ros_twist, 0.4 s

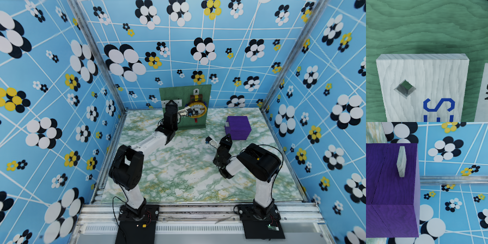R 376 -198 134, 88 -47 1, -1 -1 100, 28. L 508 141 285, 99 7 -10, -10 0 -99, 45. Camera -129 66 893, 64 1 -77, 0 -100 -2

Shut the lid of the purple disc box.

right_twist: {linear: {x: -0.017, y: -0.041, z: 0.037}, angular: {x: 0.01, y: -0.01, z: 0.00}}
right_gripper: {position: 0.029}
left_twist: {linear: {x: 0.000, y: 0.000, z: 0.000}, angular: {x: 0.00, y: 0.00, z: 0.00}}
left_gripper: {position: 0.000}
